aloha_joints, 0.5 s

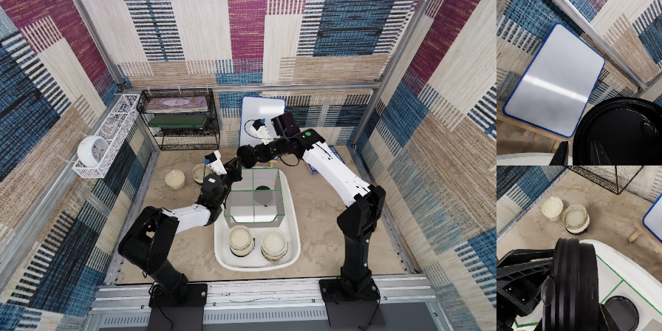R joints 31 112 120 -53 -24 2, 413 18 297, 34 68 -65, 69 -65 -32, 28. L joints -29 93 43 56 -5 -38, 425 86 260, 91 -40 8, -36 -69 63, 20. Camera -138 43 891, 64 0 -77, -3 -100 -2
[-0.513, 1.616, 0.746, 0.969, -0.096, -0.661, 0.22, 0.543, 1.958, 2.103, -0.923, -0.412, 0.042, 0.30]

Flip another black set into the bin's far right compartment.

[-0.459, 1.378, 0.615, 0.948, -0.080, -0.659, 0.27, 0.505, 1.997, 2.190, -1.021, -0.390, -0.108, 0.15]
